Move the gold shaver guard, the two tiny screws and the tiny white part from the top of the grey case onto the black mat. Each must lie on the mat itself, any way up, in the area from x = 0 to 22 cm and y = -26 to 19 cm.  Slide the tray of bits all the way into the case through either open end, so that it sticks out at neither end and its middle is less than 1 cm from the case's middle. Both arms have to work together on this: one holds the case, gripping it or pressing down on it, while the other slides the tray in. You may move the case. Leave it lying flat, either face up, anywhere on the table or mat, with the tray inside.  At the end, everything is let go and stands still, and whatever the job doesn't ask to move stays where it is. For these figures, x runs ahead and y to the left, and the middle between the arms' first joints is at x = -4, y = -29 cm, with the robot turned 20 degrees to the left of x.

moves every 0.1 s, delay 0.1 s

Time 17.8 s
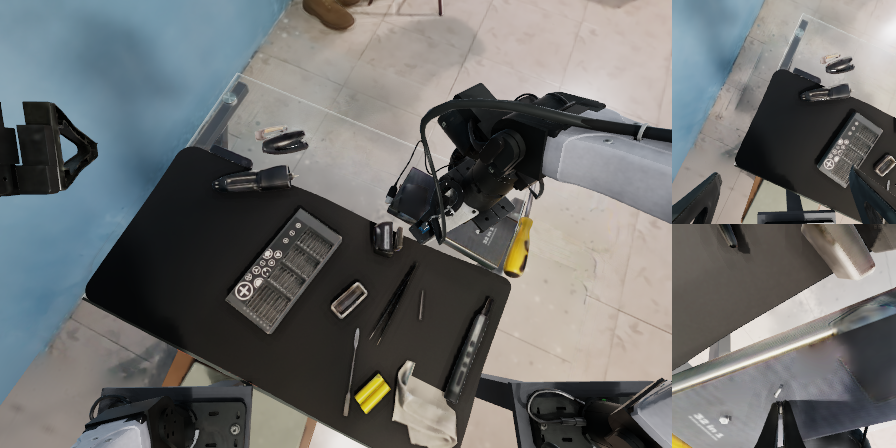C572 R559641299501600498444503583002 L438572291501587549600499499092

R463454500506503503499
R441461492507504504499
R425473479506505504499
R421482474504508504499
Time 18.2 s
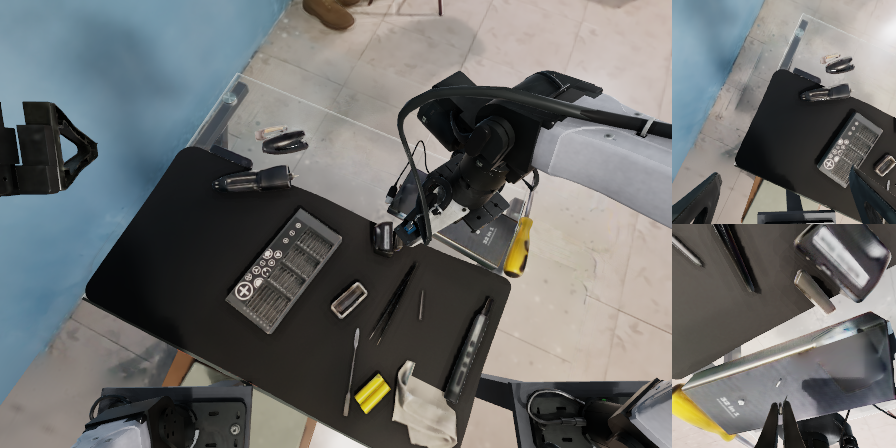C572 R548632296503600497443504582002 L438572291501587549600499499092

R423487473503510503499
R423486473503511503499
R434493478503511504499
R444499483504510505499
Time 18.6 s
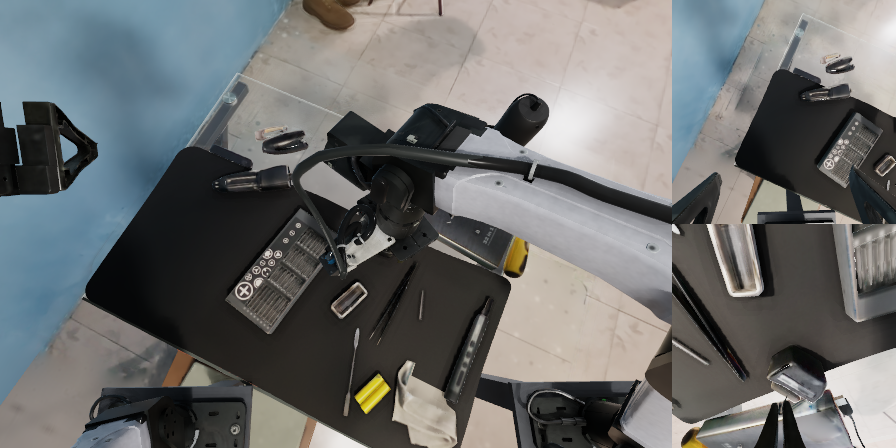C572 R524633285505600497446505584002 L438572291501587549600499499092

R465508491503508504499
R477513497503506505499
R486511501503504505499
R493510498501503503499
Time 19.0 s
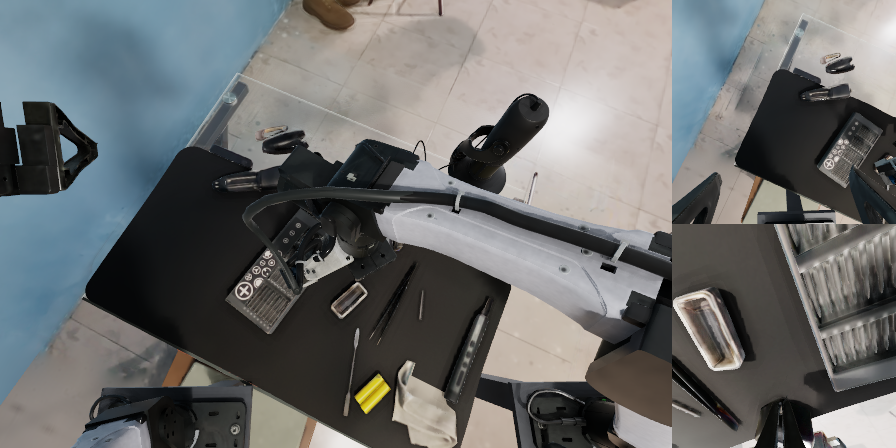C572 R514640282503600499452503587002 L438572291501587549600499499092

R496509496
R496507496
R496503496
R495501497
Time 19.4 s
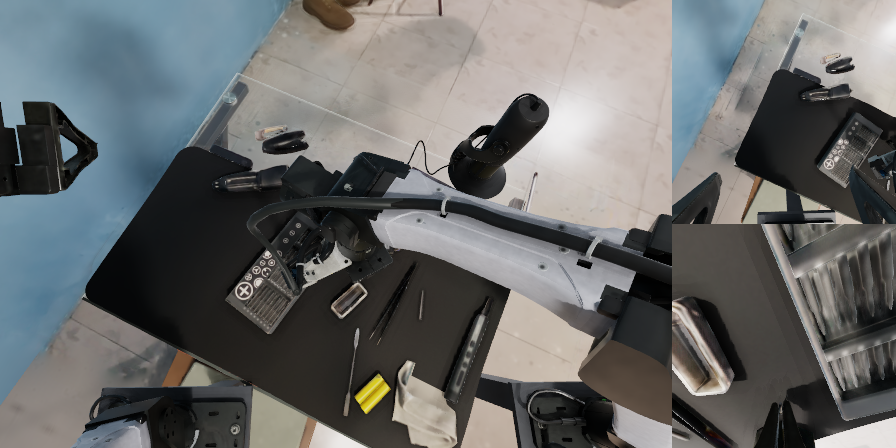C572 R514645282503600499453503588002 L438572291501587549600499499092

R494500497
R494499497
R495497497501500502519
R495495497501500503519
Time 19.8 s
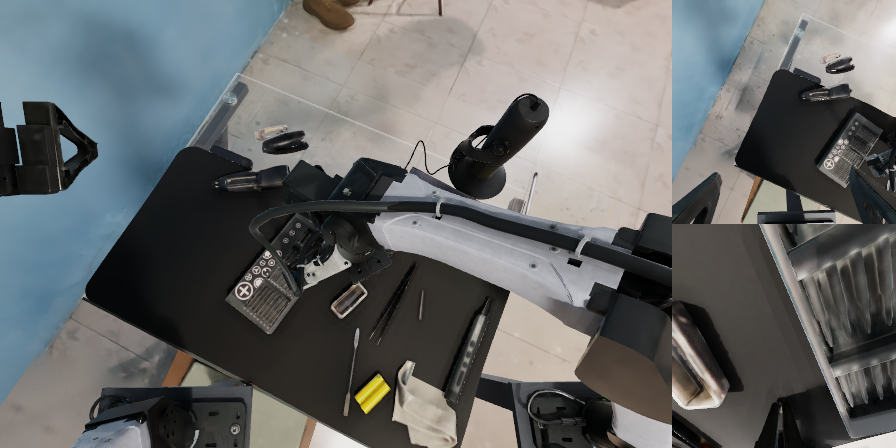C572 R515647282503600499453503588005 L438572291501587549600499499092

R494493497501500503513
R494493497
R494493498
R494493498
R494493498
R495494498
R495494498
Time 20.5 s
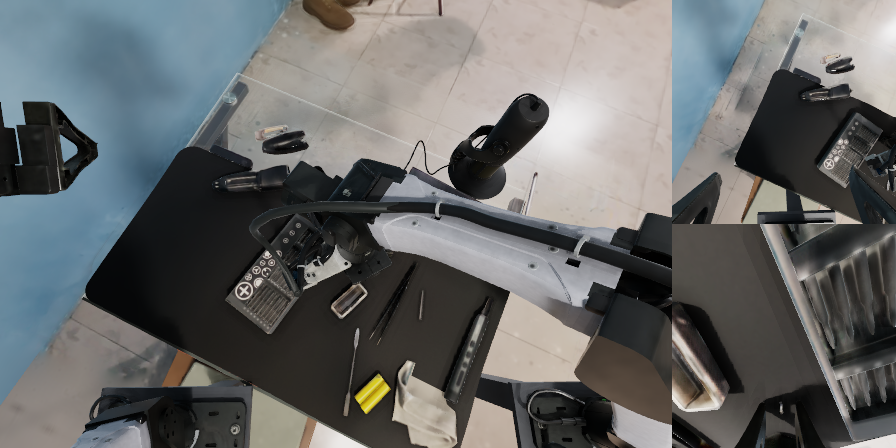C572 R514647282503600499454503589020 L438572291501587549600499499092

R496494497
R497494497
R498494498
R498494499
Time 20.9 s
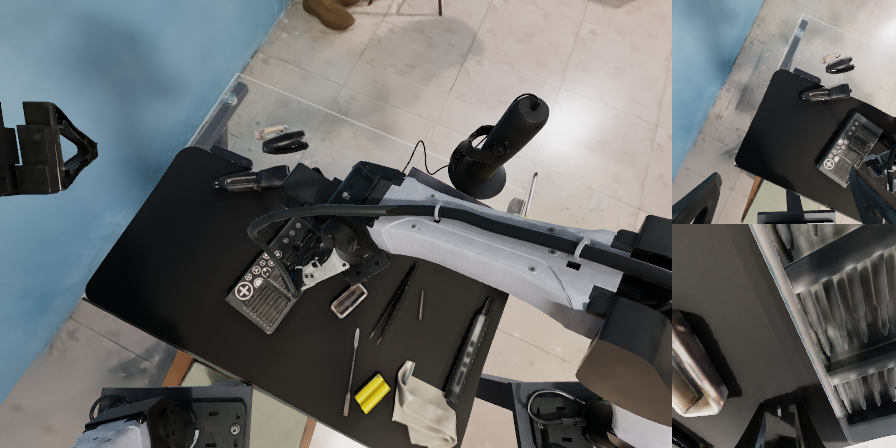C572 R514648282502600499453502588020 L438572291501587549600499499092

R499494500
R499494500
R499494501
R500495501
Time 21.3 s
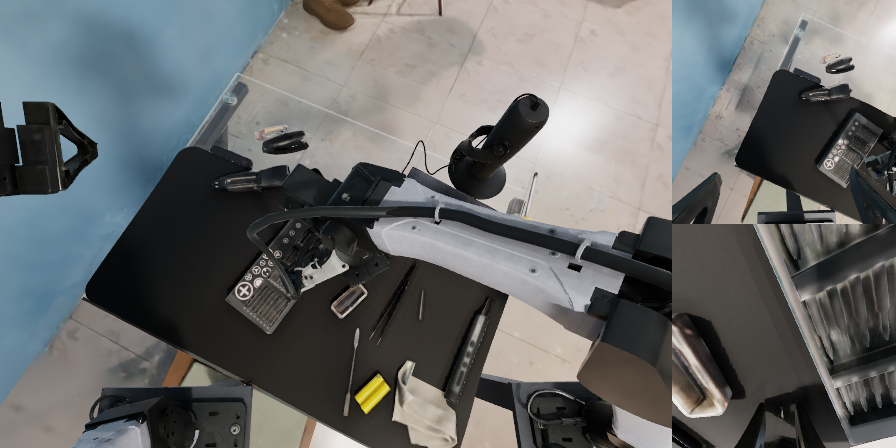C572 R513647281502600499453502588020 L438572291501587549600499499092

R500497501
hold
hold
hold
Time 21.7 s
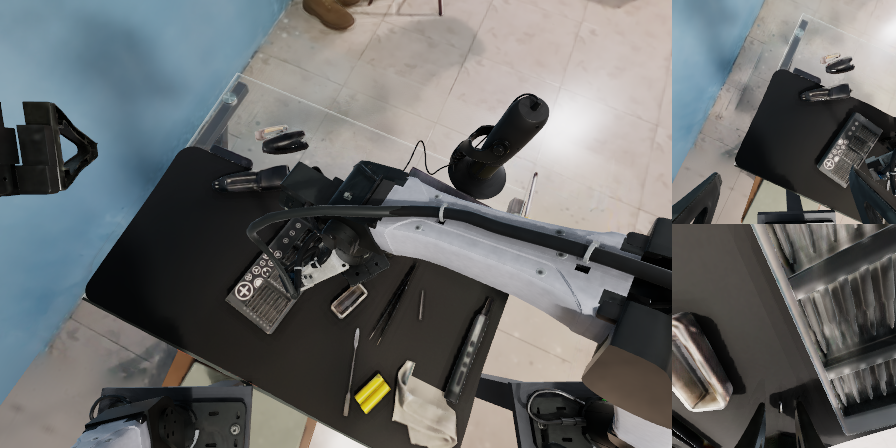C572 R513646281501600499453501588020 L438572291501587549600499499092

hold
R500493501
R500487501
R499472502
R494458505502501502500
R500451512504502504500
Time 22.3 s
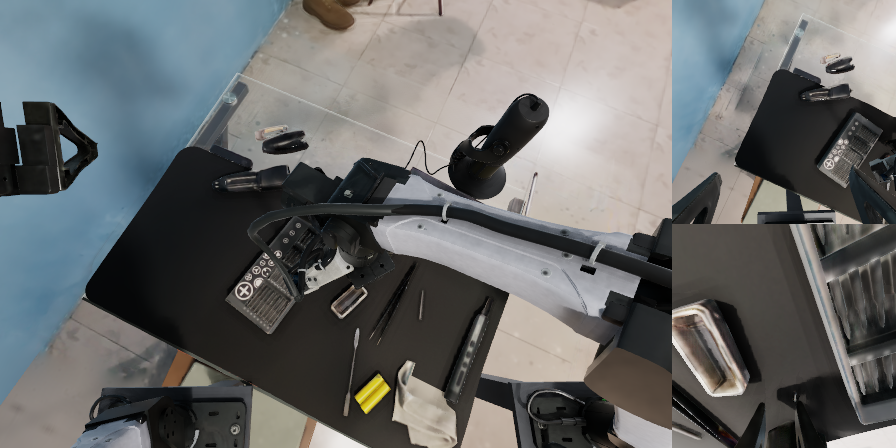C572 R516643280505600496453506588020 L438572291501587549600499499092

R508452517505502506500
R531467523504504504500
R550482530503505503500
R567496533502505500500
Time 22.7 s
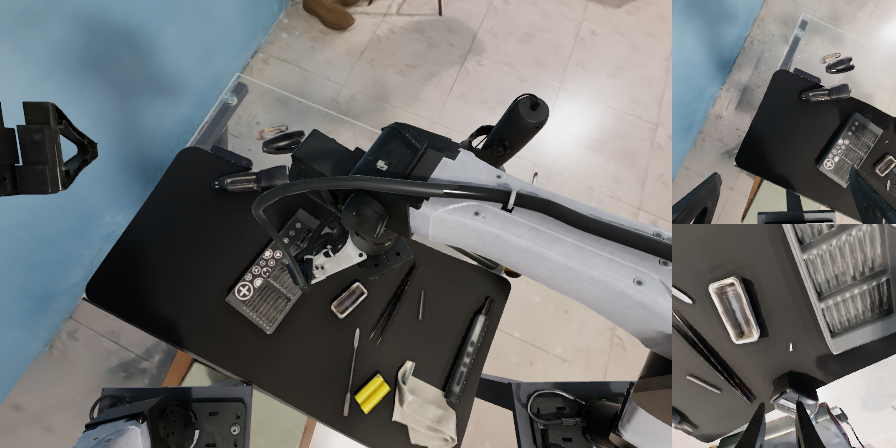C572 R520629282500600500456500590020 L438572291501587549600499499092

R571504532501504499500
R563509526
R555512523501499499500
R542514517
